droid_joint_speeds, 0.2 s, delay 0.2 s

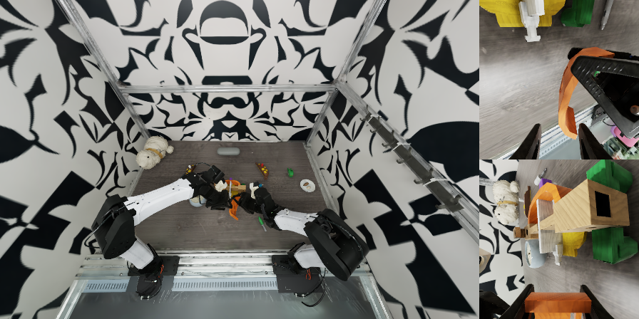R joints 34 84 24 27 -20 68, 267 -53 73, 46 73 -51, -12 -51 -85, 47. L joints -43 99 72 -45 27 -43, 217 -3 109, -13 -50 -85, -2 -86 51, 36. Camera -54 -57 801, 63 -1 -78, -1 -100 1

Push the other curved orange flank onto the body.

[0.00, -0.01, 0.00, -0.01, 0.00, 0.00, 0.98, 0.00, 0.00, 0.00, 0.00, 0.00, 0.00, 0.59]
